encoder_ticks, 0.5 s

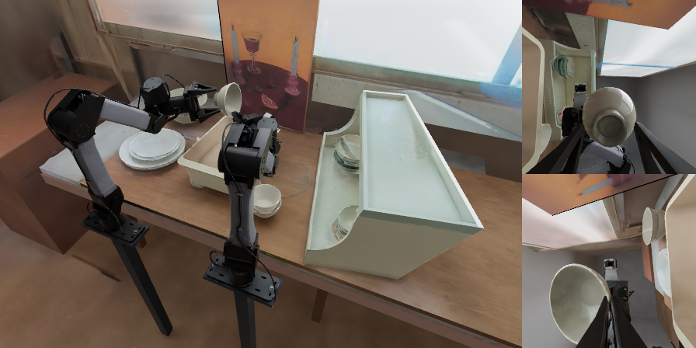R joints 10 99 43 71 -52 111, 388 -24 266, 45 88 17, -8 23 -97, 6. L joints -8 89 47 55 54 -105, 385 44 309, 46 -88 11, 1 13 99, 70. Camera -409 -481 850, 67 31 -68, 41 -91 -1
2159,3172,2536,2860,1452,3312,6,1959,3057,2584,2669,2662,857,70

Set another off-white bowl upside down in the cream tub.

2159,3172,2536,2860,1452,3312,0,1959,3057,2584,2669,2662,857,0
